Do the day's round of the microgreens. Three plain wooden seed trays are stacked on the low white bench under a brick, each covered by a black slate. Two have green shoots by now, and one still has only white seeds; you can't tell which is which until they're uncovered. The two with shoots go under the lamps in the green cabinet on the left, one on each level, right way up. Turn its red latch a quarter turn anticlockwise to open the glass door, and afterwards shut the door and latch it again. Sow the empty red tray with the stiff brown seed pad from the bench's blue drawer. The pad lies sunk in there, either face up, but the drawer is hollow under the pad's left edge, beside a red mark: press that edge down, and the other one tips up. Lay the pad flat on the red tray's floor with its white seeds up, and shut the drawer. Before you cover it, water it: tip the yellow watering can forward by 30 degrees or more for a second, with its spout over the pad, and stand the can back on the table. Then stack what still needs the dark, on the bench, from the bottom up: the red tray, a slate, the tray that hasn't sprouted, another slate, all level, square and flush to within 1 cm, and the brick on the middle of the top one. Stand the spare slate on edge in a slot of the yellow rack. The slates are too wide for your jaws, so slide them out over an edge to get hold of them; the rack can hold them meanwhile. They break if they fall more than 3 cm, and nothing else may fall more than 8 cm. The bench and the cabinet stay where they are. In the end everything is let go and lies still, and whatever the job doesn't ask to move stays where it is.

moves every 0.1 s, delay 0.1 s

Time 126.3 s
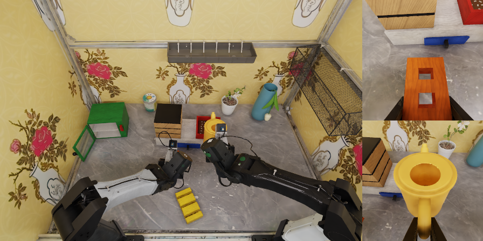C550 R535674365502552585600500498015 L488701361502569572600504493048

R495492500503499502490 L495504532508501495490
R496492500502499502490 L499498526509501495490
R498494500 L503497519509501495490
R500495501 L506497514509501495490
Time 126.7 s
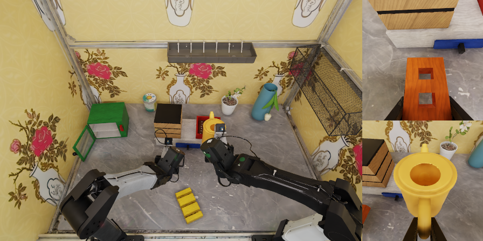C550 R533674365500551586600501499015 L484708367502569572600504493048

R500496500 L506498512508501495490
R500496500 L504498510508500496490
R501497500 L504495510508500496490
R501497500 L504494510508500496490
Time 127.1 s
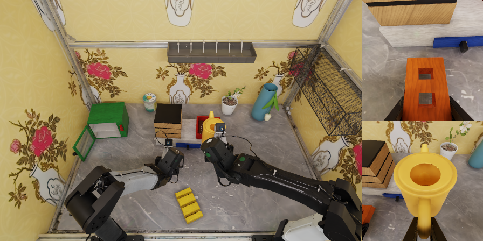C550 R533673366500550586600502499015 L485711368503570572600504492048

R501498499 L504494510508499496490
L503495510508499496490
L502493509508499496490
L502490509508499496490
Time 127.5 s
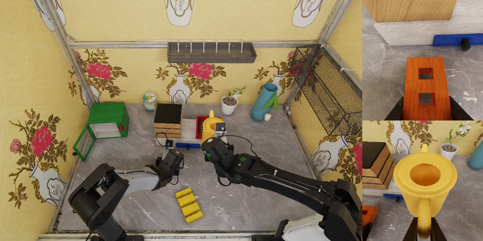C550 R533672366499550587600502499015 L485714368503569572600504492048

L503487509508499496490
L504486509508499496490
L503487508507499496490
L503487508507499497490
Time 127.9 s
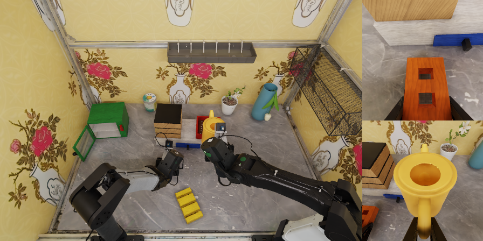C550 R533672366499550587600502499015 L485714369504568573600503492048

L502488507506499497490
L501489506505499498490
L500491504504499498490
L499493503503499499490
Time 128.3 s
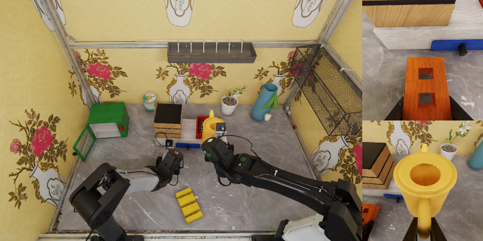C550 R533672365499550587600502499015 L486713370506566575600501492048

L498494502
L499494502
L499495501
L500497500
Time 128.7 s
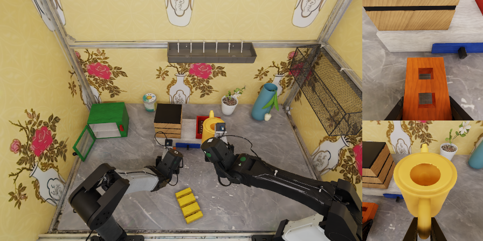C550 R533672365500550586600502500015 L485711370505564576600500493048

hold
hold
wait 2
R501498503494500500490 L501513499
R503495505487501501490 L501526499499500501490
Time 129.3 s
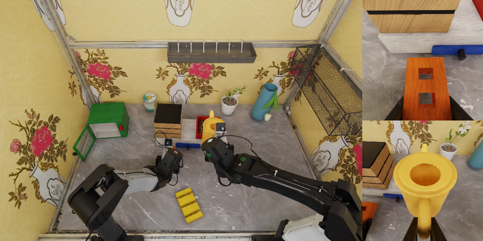C550 R533672365499551586600501500015 L485711370506564577600500493048

R502493506481500501490 L501533499
R504502506476500499490 L501536499
R505513502472499496490 L502529499
R505519499469498495490 L503521501
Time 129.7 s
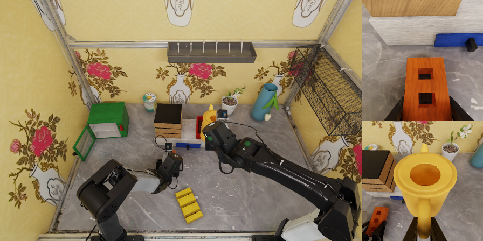C550 R533662370497561579600507499015 L485720370504565576600502493048

R505518499468497495490 L504513502
R505515499468497496490 L503510501
R505513499469498496490 L502508500500501501514
R505513498468498495490 L501509499499501501508
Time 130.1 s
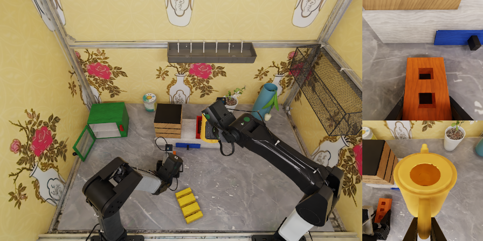C550 R532659374496578563600507498015 L486720371505563578600500493050

R506518493474498495490 L500511497498501502524
R507523488480498495490 L499517493495501503516
R508526484485497494490 L498519491494501504510
R506521489489498495490 L498517492494501504500
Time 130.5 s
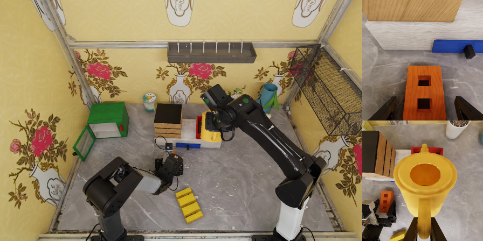C550 R533659374497587549600505498015 L486721372505561579600500494074

R503518494492498497490 L498511493495501503500
R502516497493499497490 L498507495497501502500
R500515498495499498490 L500491490
R501513500496500498490 L501476484
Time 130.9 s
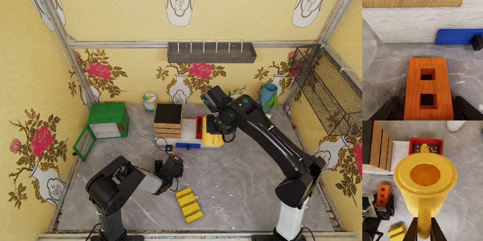C550 R533662372497589545600504499015 L485722370504564576600503493074

R501508500 L502471484
R501503501 L498460493500500498500
R501502500 L491461499
L492467502498498499500
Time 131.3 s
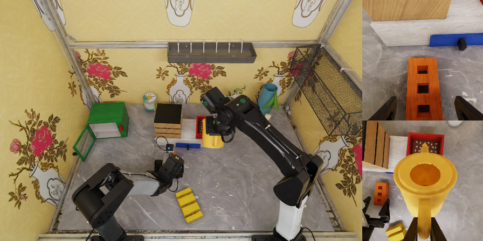C550 R533663372498590544600503499015 L485713367505564576600503491074

L493463512499499497492
L493463518498500497492
L492461523497500496495
L493456524498501496493
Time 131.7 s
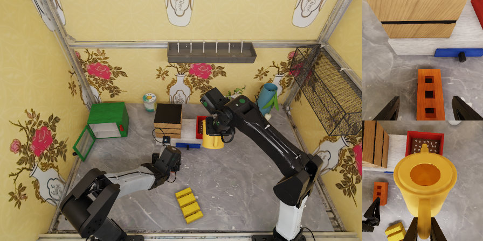C550 R534663372498590543600503499015 L482702374504565575600500495065

L495455523498503496493
L494456522497503497500
L493457523497504497494
L493458523497504497494
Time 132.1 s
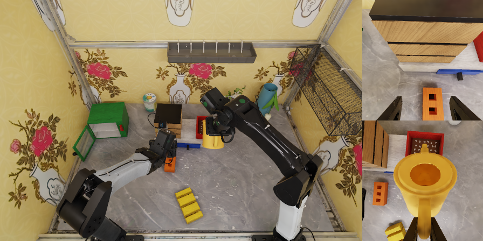C550 R534663372498590543600503499015 L480690382506566575600497495057

L493463522496504497500
R499502497506500500490 L493470525495504497493
R498506493512500500490 L493475527494504497493
R499504491517500501490 L492478527495503498500
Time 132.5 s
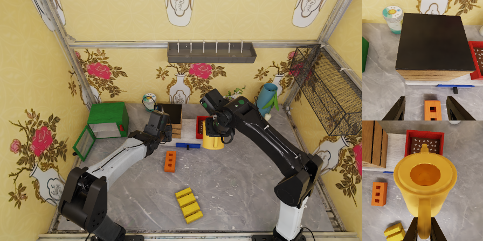C550 R535669371501591542600500499015 L477678391508567574600494495048

R495492494523500504490 L491480529495504497494
R493484501527501506490 L491481532496504497494
R494484505527502506490 L490482534496504497500
R494488506527503505490 L490484535497504497494
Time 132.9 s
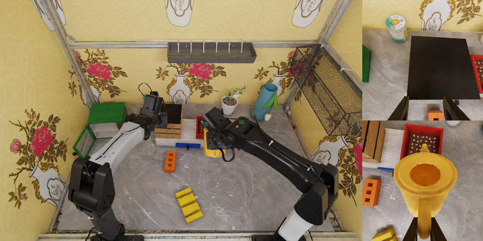C550 R535672365500583556600499502015 L473672403510570571600492495043

R495489507527503505490 L490486535496504497494
R495488507526503506490 L491488532497504497500
R497484508528504506490 L494503523494503498500
R499482509531504506490 L497519512492503499500
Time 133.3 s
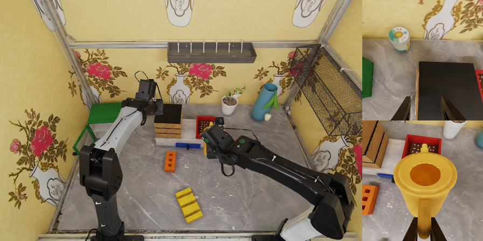C550 R535677364500569572600498501015 L469670416511572569599490495038

R514478509529508505490 L500519503492503499500
R528473511526512504490 L501511500495503499500
R524468512520511505490 L500498501
R529470512516512504490 L500489503502501498500
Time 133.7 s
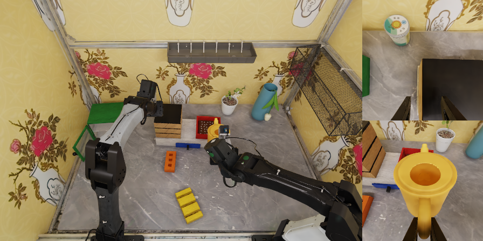C550 R542676364505555583600500494015 L469677415511577562599491494038

R536476511511514503490 L500489504503501498500
R545483509508515501490 L499490504503501498500
R547490511507516500490 L499491504502501498500
R546496512507516500490 L500492503
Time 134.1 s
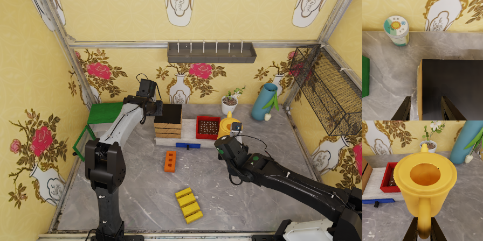C550 R555674367517551584598500480015 L469675416513576563599490493038

R543502514506516500490 L501494502
R528498511506511501490
R526497513507510501490 L501502499
R528500515508511501490
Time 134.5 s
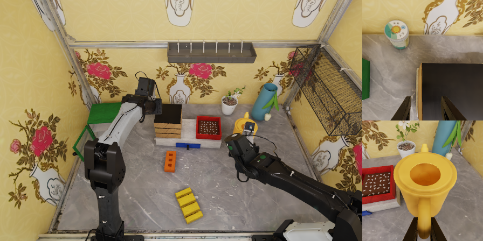C550 R565677369527550582595499470015 L469674416513576564599489492038

R535505518507513501490
R528502515506511500490
R526503516506511500490
R528504517507511499490
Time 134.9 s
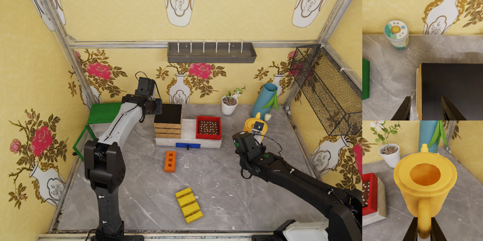C550 R576682373537548579590501457015 L469674416513576564599489492038

R534508519507513499490
R528505515506511499490
R527503516506510499490
R528502517507511499490
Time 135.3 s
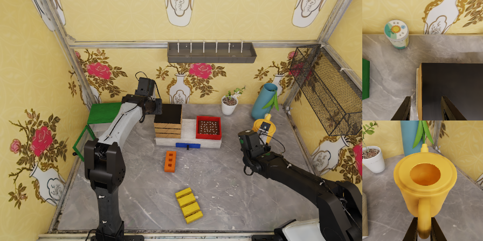C550 R586687377546547575585500447015 L469674416513576564599489492038

R535507519507513499490
R528505515505511498490
R526506515505510498490
R523503515506509499490
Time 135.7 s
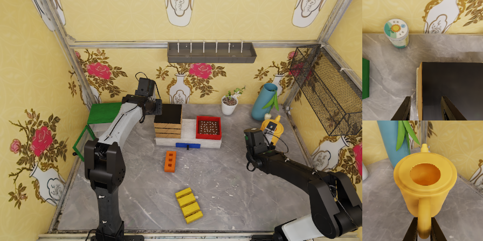C550 R595692381555546569578500438015 L469675416513576564599489492038

R523504516507509499490
R523503515506509499490
R514497512506506499490
R507497511506504499490
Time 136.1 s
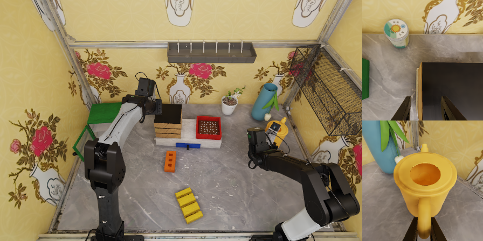C550 R601697383560546566574500433015 L469674416513576564599489492038

R503496512506502499490
R503499512506502498490
R504500511505502498490
R503499510505502498490
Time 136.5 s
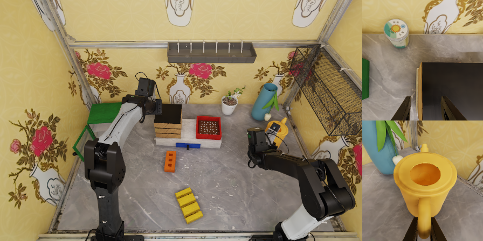C550 R602699385560545566574501432015 L469674416513576564599489492038

R504499509504502499490
R504500508504502499490
R504500508504502499490
R502498507504502499490
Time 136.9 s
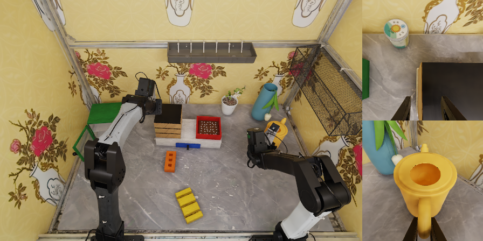C550 R602701386561545566573501432015 L469674416513576564599489492038

R501495506504502499490
R501493505504502499490
R501493504504502499490
R501493504504502499490
R501493504504502499490
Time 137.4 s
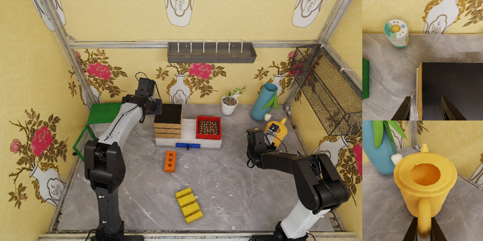C550 R603701387561544566573501431015 L469675416513576564599489492038

R502494504503501499490
R501495503
R500496503
R500497502
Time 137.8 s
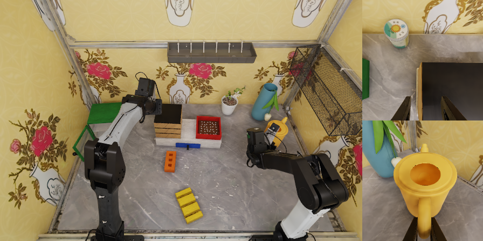C550 R603700387562542566572503431015 L469675416513576564599489492038

R500498502
R500498502
R499498502
hold
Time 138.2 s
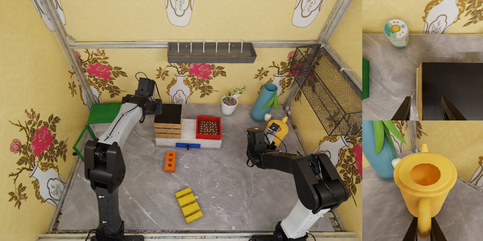C550 R603700388562542566572503431015 L469675416513576564599489492038

hold
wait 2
R500507499
R500513498
R500518498
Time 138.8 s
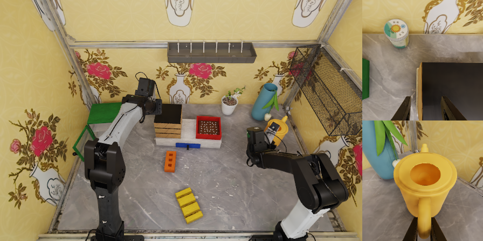C550 R603701388562542567572503431015 L469675416513576564599489492038

R500521497
R500517496
R501511495
R501505496500500500514
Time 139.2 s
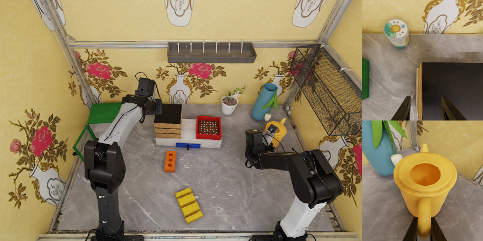C550 R603705389562542566572503431015 L469675416513576564599489492038

R501504495500500500509
R501505495499500500507
R500507494
R500507494
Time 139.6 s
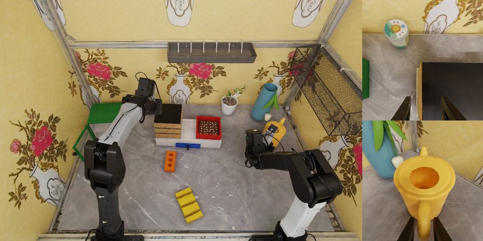C550 R603704389562541567572503431023 L469675416513576564599489492038

R500506495
R501504497
R500502498499500500522
R500502498499500500522
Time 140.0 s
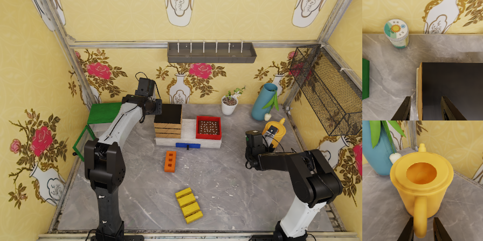C550 R603705388562541566572502431039 L469675416513576564599489492038

R499501499499500500512
hold
hold
hold
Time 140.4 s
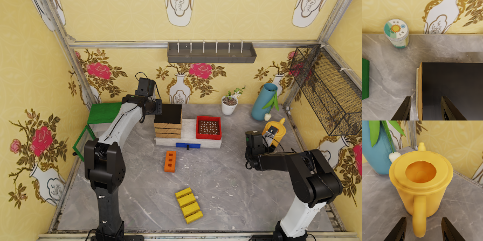C550 R603706387562542566572502431045 L469675416513576564599489492038

R491493491
R481486482500499500500
R480485482
R477482482502498498500
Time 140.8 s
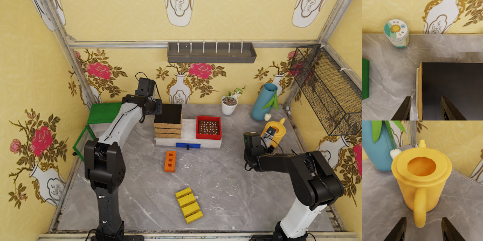C550 R598703384561542567574501433045 L469675416513576564599489492038

R477484482501498495500
R472488485499495488500
R468487490500492484500
R469487496500490480500
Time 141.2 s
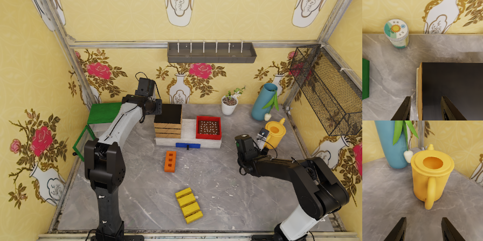C550 R587700380559536572579493439045 L469675416513576564599489492038

R468486500501489478500
R467487503502488477500
R465488504502487476500
R465486504502487476500
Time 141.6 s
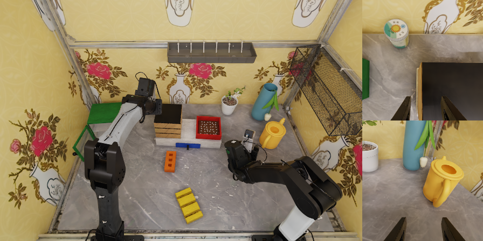C550 R576698380554525580583473452045 L469675416513576564599489492038

R464483506503487477500
R463481506503487477500
R462482505503486477500
R461483504503486477500
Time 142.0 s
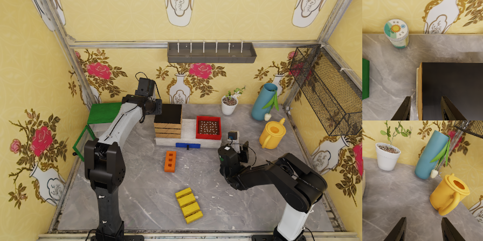C550 R566695382547514587582456463045 L469675416513576564599489492038

R461483504503485478500
R461483504503485478496
R459482504503484478500
R456481505504483478500
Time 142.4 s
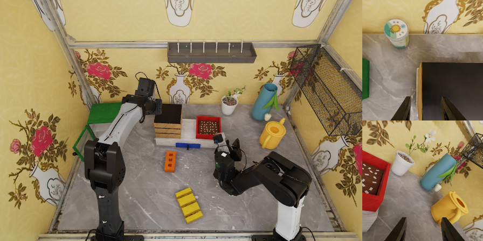C550 R556693382537506593573437474042 L469675416513576564599489492038

R453480506504482479500
R452479507504482479500
R451480506504481479500
R451482506503481479500
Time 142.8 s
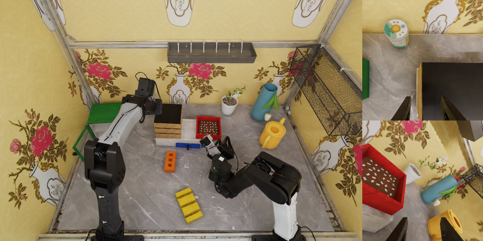C550 R543689384522499597558420486042 L469674416513576564599489492038

R450484505503481478500
R450485505503480478500
R449487504503480477500
R449488503502480477500
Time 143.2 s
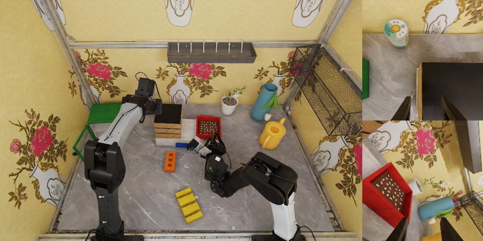C550 R533686385508496600544410493042 L469674416513576564599489492038

R448490503501480476500
R448492502501480475495
R448492501501480475495
R450491502501481477500
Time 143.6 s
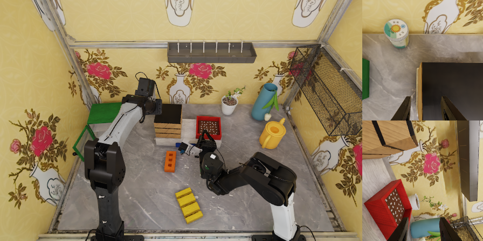C550 R519684387490498599520402500037 L469674416513576564599489492038

R453490502501482480500
R461490502501485484500
R471492506501488489500
R478492509502491494500
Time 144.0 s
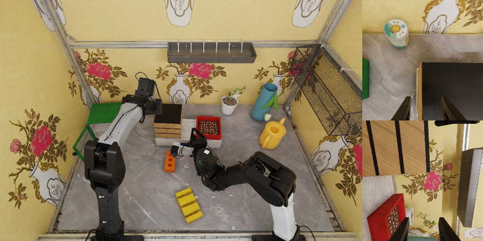C550 R511683388480502598505400503037 L469674416513576564599489492038

R483492511502493497500
R485493511502495499500
R489498511501496499500
R489500511501496499500
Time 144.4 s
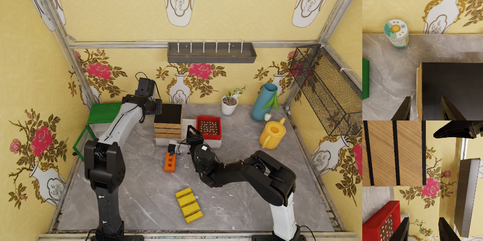C550 R508681391477501597503400502037 L469674416513576564599489492038

R489500511501496499500
R489498511501496499500
R490498508501496500500
R491498505501496500500
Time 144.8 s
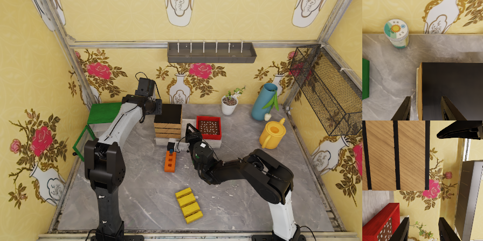C550 R507681393476502597502400502037 L469674416513576564599489492038

R492498503501497500500
R492498503501497501500
R492498503502497501500
R492497503502497501500
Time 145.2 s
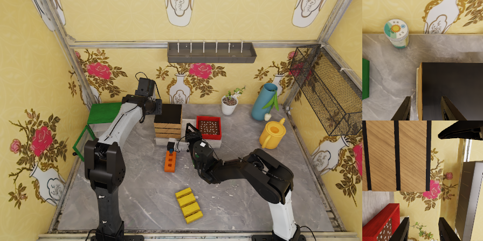C550 R506682394475502597501400503037 L469674416513576564599489492038

R494497502502497501500
R496496501502498501500
R498495501
R499495500
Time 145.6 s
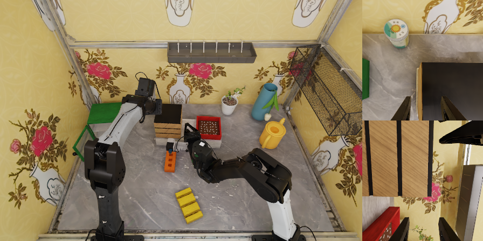C550 R505681394473502596501400502037 L469674416513576564599489492038

R500497500
hold
hold
hold
